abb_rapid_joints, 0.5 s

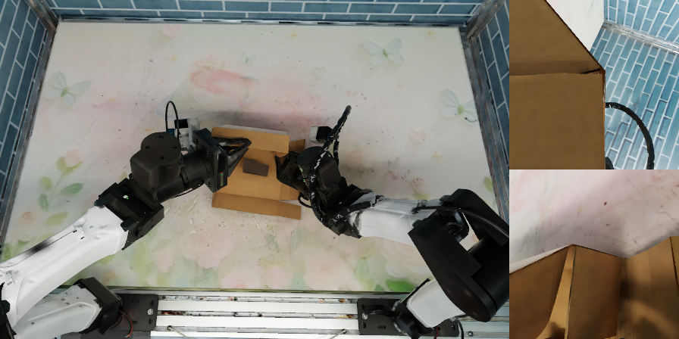R joints 39 99 35 27 5 59, 334 -55 37, 67 43 -60, -11 -74 -66, 24. L joints -36 73 37 19 17 -100, 294 31 200, 56 -77 -30, 42 -5 91, 2. Camera 0 9 839, 36 0 -93, 2 -100 0
T_ROB_R: MoveAbsJ [39.4,99.1,35.1,27.3,5.5,58.7], vmax, fine, tool0;
T_ROB_R: g_MoveTo 24.0;
T_ROB_L: MoveAbsJ [-36.4,73.4,36.6,19.2,17.2,-100.3], vmax, fine, tool0;
T_ROB_L: g_MoveTo 2.1;

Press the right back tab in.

T_ROB_R: MoveAbsJ [37.9,97.9,34.2,28.0,5.3,56.7], vmax, fine, tool0;
T_ROB_R: g_MoveTo 23.7;
T_ROB_L: MoveAbsJ [-36.4,73.4,36.6,19.1,17.0,-100.2], vmax, fine, tool0;
T_ROB_L: g_MoveTo 0.0;
